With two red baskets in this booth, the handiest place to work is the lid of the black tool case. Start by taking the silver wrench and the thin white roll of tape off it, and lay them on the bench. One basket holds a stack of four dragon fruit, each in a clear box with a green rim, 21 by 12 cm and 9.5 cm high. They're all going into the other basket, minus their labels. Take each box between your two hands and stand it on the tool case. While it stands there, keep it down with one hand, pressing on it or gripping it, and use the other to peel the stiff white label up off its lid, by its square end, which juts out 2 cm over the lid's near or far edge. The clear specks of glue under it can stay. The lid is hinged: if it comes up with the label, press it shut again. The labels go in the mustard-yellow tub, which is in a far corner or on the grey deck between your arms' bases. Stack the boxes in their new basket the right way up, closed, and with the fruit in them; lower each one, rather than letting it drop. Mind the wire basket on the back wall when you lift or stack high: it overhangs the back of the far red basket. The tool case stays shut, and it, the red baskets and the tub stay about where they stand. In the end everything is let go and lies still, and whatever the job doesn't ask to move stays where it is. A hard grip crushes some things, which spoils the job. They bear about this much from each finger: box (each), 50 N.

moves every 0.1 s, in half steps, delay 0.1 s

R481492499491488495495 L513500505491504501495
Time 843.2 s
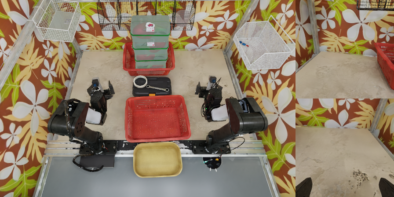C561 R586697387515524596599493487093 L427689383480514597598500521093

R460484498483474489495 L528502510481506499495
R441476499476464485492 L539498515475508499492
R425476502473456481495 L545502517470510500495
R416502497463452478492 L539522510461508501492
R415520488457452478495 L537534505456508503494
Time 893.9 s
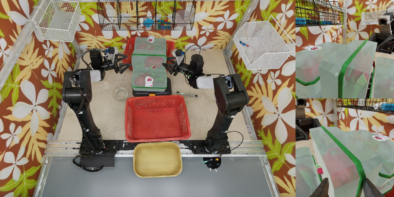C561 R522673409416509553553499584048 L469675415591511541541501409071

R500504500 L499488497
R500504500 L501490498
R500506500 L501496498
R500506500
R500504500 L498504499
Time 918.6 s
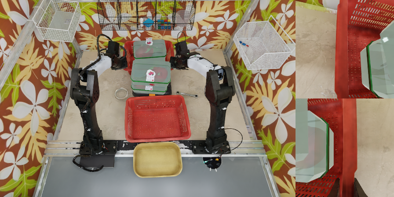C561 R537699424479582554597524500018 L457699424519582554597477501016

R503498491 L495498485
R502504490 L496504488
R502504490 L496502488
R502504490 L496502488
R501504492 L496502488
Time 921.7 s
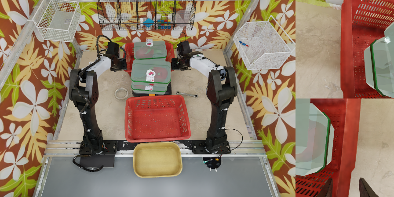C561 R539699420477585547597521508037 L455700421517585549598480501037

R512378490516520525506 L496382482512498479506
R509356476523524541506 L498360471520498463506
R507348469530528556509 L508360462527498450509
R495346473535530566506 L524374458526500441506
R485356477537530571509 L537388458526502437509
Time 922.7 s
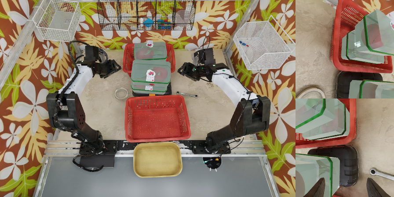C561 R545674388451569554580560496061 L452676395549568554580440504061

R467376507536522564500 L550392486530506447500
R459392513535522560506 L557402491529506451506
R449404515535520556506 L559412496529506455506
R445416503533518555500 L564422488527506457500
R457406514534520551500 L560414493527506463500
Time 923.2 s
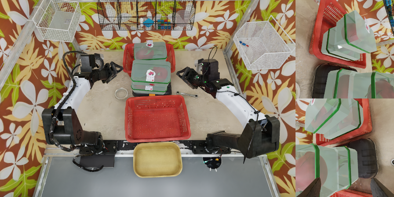C561 R540673378441555559564576493069 L459672387562553558563423503070

R464396529536520546500 L557414502529506468500
R466398539534520540500 L550420510529506474500
R466402539531518537500 L545432510525506479500
R470406536529516536500 L541434511524506481500
R472410535530516535500 L538436512523504483500
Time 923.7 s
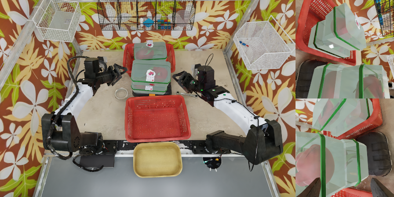C561 R535672377439548563558581494069 L465670386567545559556417500070

R474414535528516534500 L534438511523502485500
R472412535528516534500 L534436513525502486500
R474410535528516534500 L529434513525502486500
R479410535526514533500 L525434513524502488500
R481410534524512532500 L522434515522502487500
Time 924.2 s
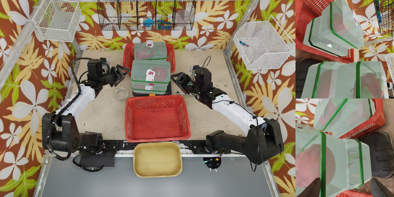C561 R533673377440546566557582494069 L468671385567544559555416500070

R482410532524510532500 L520434514522502487500
R482412532524510532500 L519434513522502487500
R482410532524510532500 L519436513521504489500
R482410532524510532500 L519436511521504489500
R483414530523508530500 L517438511521504491500
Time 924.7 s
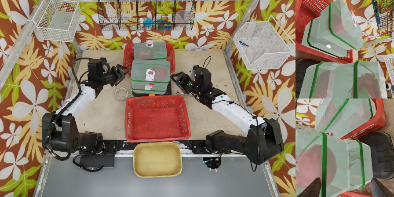C561 R533672377440545566555583494069 L469670385568542560553415499070

R483420528523508525500 L513444511520504492500
R487426525521506523500 L511454510517504494500
R488432521521504518500 L510464508515504495500
R491442518520502516500 L505480504510502497500
R494456515515500510500 L499492502
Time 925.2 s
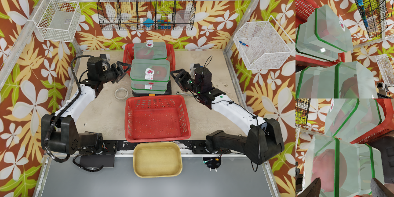C561 R531666379439536571547588496069 L471663387570534563550414491070

R497472509512500507500
R498484506508500503500 L498504499
R501496503 L498504499
R502504501 L498504499
R503506499 L498504499
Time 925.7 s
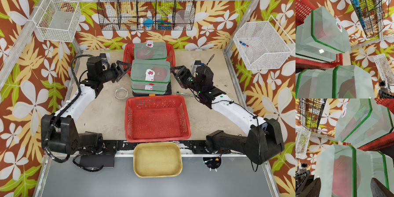C561 R531661381438529573544590502069 L471662387570533563550414490070

R503508499 L498504499
R503508499 L498504499
R503508499 L498504499
R503508499 L498504499
R501508498 L498504499
R501508498 L498504499
R501508498 L498506499
R486510497 L514506497
R474512497 L527508495497500503500
R465514496 L536508494
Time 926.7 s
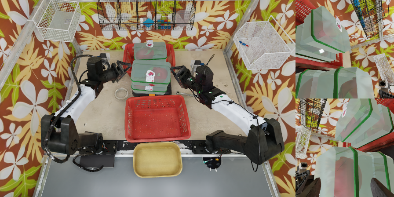C561 R529662380437530572545589502069 L473662386571534562550414490070

R475510499 L524508498
R483500506 L516506504497494501500
R484494509502506505500 L512506507498494499500
R484494509502504505500 L513506505
R485494507502504505500 L512506507
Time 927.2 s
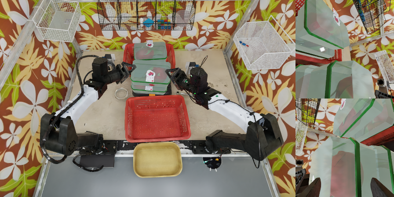C561 R524665379437532571546589501069 L478663385571535561551415490070

R486490508502504505500 L512508507
R489488507502504505500 L508510507
R492488505502504505500 L505510508
R493488506502504505495 L504512508498496499495
R493488506502504505495 L504512506498496499495
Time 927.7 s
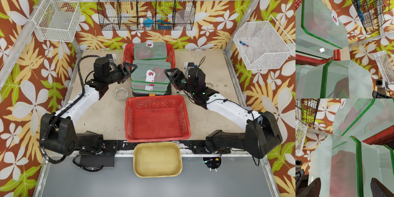C561 R523665380437532571546589501069 L479663385570535562551415490069

R494488504500502504490 L504512506498498499490
R492492504500502504490 L506512502498500499490
R491494501500500504490 L508510501498502499490
R490496498499498504490 L510506497499504497490
R489498496499496502490 L512504496499506497490
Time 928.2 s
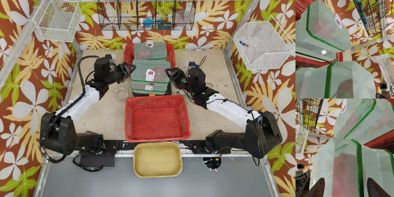C561 R525664381440530575545589501057 L477664387567536565553415492052

R488502493497494501490 L514500492499508497490
R486504491497492501490 L514500490499508497490
R485506488497490501490 L515502488497510497490
R483506487496490500490 L513502488497510497495
R482508485496488500490 L515500488499510497495
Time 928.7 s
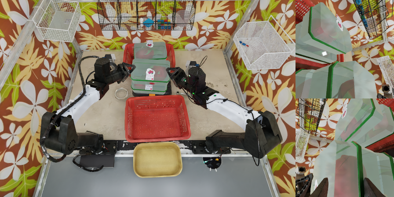C561 R525663383442528577545589501048 L477664388566535566553415493048

R482510485496488500490 L516502487499510497495
R482510485496488500495 L514500486499510497505
R482510485496488500495 L513502488499510497500
R488506485496488500495 L509498486499510497500
R493504485496488500505 L505496487499510497500
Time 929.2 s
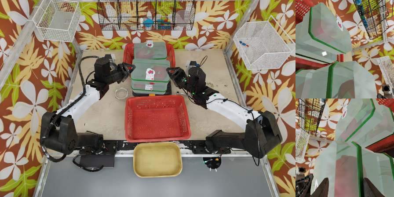C561 R525663383442528577545589501048 L477664388566535566553415493048

R493504485496488500500 L505496487499510497500
R493504485496488500500 L505496487499510497500
R493504485496488500500 L504496489499510497500
R493504485496488500500 L504496489499508497500
R493504485496490500500 L506496489498508499500
R492504486496492500500 L505496491
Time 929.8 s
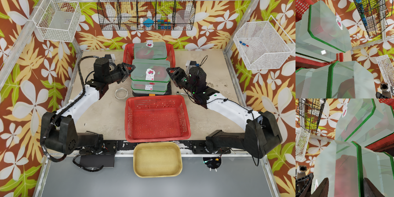C561 R525663382441529575544590501048 L477664387568535564551415492048

R492504488498494499500 L505496493
R493502491 L505496493
R492502493 L504496495
R494502493 L504496495
R493502495 L504496495
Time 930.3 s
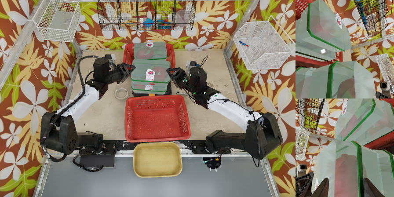C561 R525663381440529574544590500048 L477664387569535563551415492048

R493502495 L504496495
R493502495 L503496497
R493502495 L503496497
R493502495 L503496497
R493502495 L503496497
R493502495 L503496497
R493502495 L503496497
R492462499498496499500 L499462502
R492422505 L497428508
R493388514497496497500 L496392516499500497500
R496364522 L499364525
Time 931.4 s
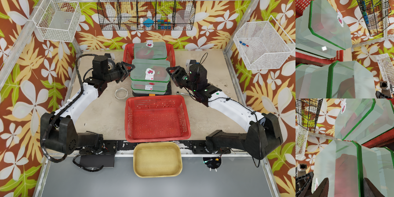C561 R525656382439534572545589496048 L476658387569538561551414497048

R499388544503498497500 L500386547505498498500
R498424563 L498422563
R496458573499496497500 L497454571498496499500
R495478581 L497472578498494499500
R497478588503496497500 L497470582504492500500
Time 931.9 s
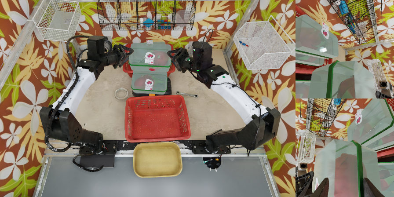C561 R525642393439537570546589493048 L476644397569540560550413500048

R497474595510498497500 L497466588509492499500
R495470599511498498500 L497462595513492499500
R497470601515498499500 L498462597515492499500
R499470602516500497500 L498460597517492500500
R499470602517500500500 L496460597517490500500
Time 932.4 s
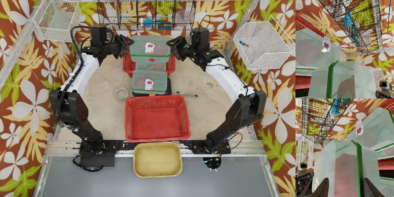C561 R525641410437540567546588492048 L476644414568541561549413504048

R497468601517500500500 L496460597517490500500
R497470601515500499500 L496460597517490500500
R497488599515500499500 L497478595517490500500
R499508596515502499500 L496498590515490501500
R501518577513502500500 L498506574513490500500
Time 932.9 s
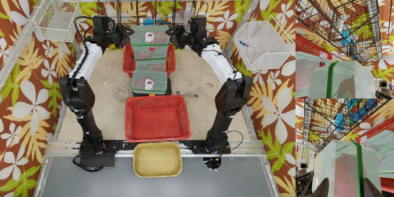C561 R524641428435539566547588494048 L475644430567540563549413504048

R503536556513504499500 L497524554515490501500
R501542539517504500500 L494532538519490501500
R500526528522504499500 L494516528523492502500
R499520525522504499500 L493508525523492502500
R499504525525504501500 L492490527527492502500
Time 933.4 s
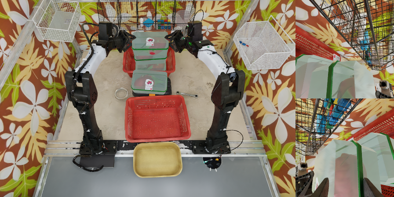C561 R525654432435542563547588490048 L476657433566543561548413508048

R502508524525506501500 L491496524525490501500
R501518520522506499500 L490506520521490501500
R501516515513506499500 L491504514514490503500
R503510510507506498500 L490502511509490503500
R504508508505506498500 L490500509505490504500
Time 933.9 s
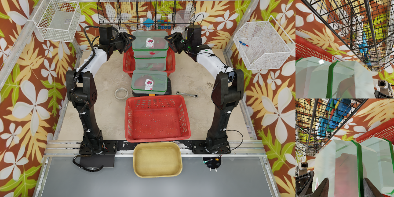C561 R525656434434535567546589499048 L476658435567536565548412500048

R504506508505506498514 L488496508505490504514
R505502508504506500512 L488494508505490504513
R514498509505508498520 L479490511505490504520
R525498513505510498512 L467490513505486504512
R529496515506512496507 L465490515504484506507
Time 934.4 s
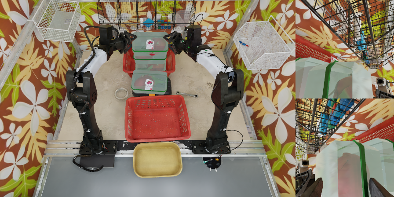C561 R523655432431535564545589500071 L477658434570535562546411498071

R536498518504514495500 L457492518504482506500
R542498518504516495500 L450492520504482508500
R547498517507516494500 L446492520504480508500
R553496519507518494500 L439490522505478508500
R554496522507520492500 L440490525505476508500
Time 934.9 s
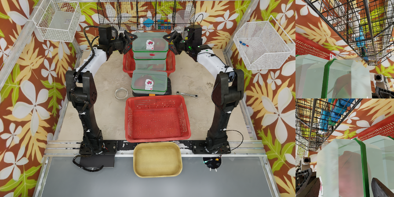C561 R523656431429534561544590500071 L477658433572535560545411497071

R553494524507522492500 L442490525505476508500
R552492526509522493500 L443490528505474508500
R552492526510522491500 L443490528505474508500
R550492525510524491500 L442490530507472511500
R550492527510524491500 L442490530507472511500
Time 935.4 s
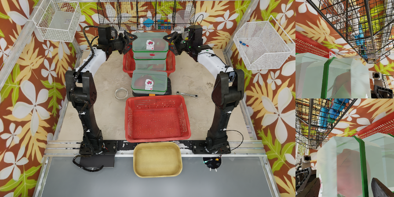C561 R523656431428535560543590500071 L477658433573534559545411496071

R546490526510524491500 L447490529507472511500
R542486526509522493500 L456492526505474510500
R528488521508518495500 L468496522504478508500
R517494517506512496500 L479502518502484507500
R508500512503508497500 L484506515502488505500
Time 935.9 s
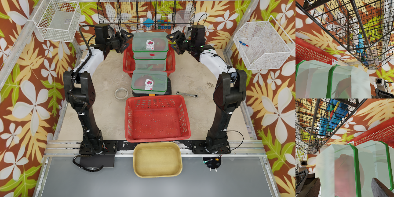C561 R528655433433534566546589500071 L472656435568535565547412498071

R505504508 L488504510500490504500
R500504504 L493504508501494503500
L496502505
R497504501
hold
